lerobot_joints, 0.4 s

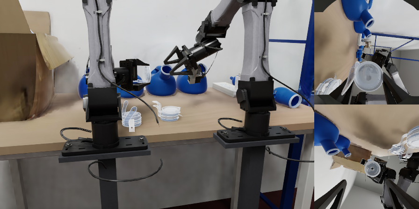R joints 2 96 66 -42 -61 89, 332 -36 168, 11 89 -45, -95 -3 -31, 90. L joints 0 95 16 75 60 -92, 307 59 147, 50 -86 -5, 11 1 99, 62. Camera -577 173 276, 95 -17 -26, -17 -98 0
{"right_j1.pos": 1.9, "right_j2.pos": 96.2, "right_j3.pos": 65.8, "right_j4.pos": -41.8, "right_j5.pos": -61.3, "right_j6.pos": 89.1, "right_grip.pos": 97, "left_j1.pos": 0.1, "left_j2.pos": 95.2, "left_j3.pos": 16.2, "left_j4.pos": 75.4, "left_j5.pos": 59.6, "left_j6.pos": -92.0, "left_grip.pos": 68}

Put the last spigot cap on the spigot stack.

{"right_j1.pos": -3.9, "right_j2.pos": 99.6, "right_j3.pos": 71.3, "right_j4.pos": -57.5, "right_j5.pos": -64.3, "right_j6.pos": 74.5, "right_grip.pos": 97, "left_j1.pos": 4.2, "left_j2.pos": 70.0, "left_j3.pos": 21.0, "left_j4.pos": 24.7, "left_j5.pos": 63.4, "left_j6.pos": -52.0, "left_grip.pos": 54}
